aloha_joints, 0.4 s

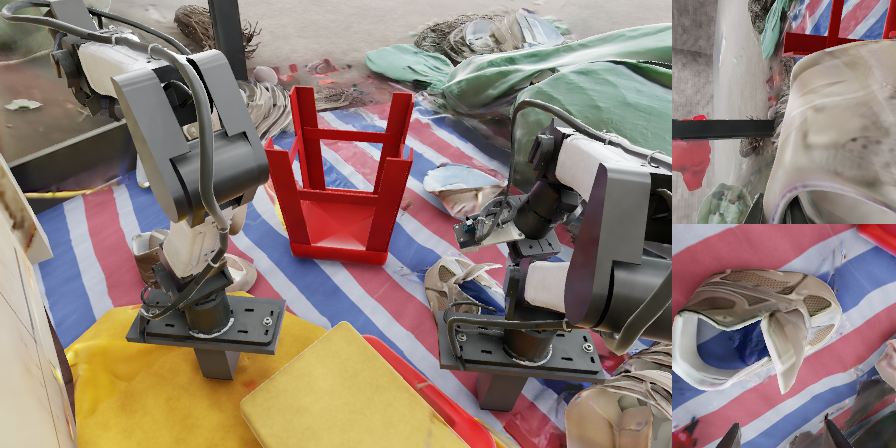R joints -8 46 25 -54 -10 -114, 155 -225 199, 29 13 -95, 91 28 32, 46. L joints 45 59 51 -37 57 116, 280 311 405, 87 -31 -39, -43 -10 -90, 11. Camera -415 0 734, 75 7 -66, 10 -100 0
[0.786, 1.024, 0.886, -0.639, 0.987, 2.019, 0.12, -0.139, 0.807, 0.445, -0.936, -0.170, -1.987, 0.50]

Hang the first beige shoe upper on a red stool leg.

[0.807, 0.951, 0.651, -0.369, 1.244, 1.984, 0.00, -0.139, 0.807, 0.445, -0.936, -0.170, -1.988, 0.49]
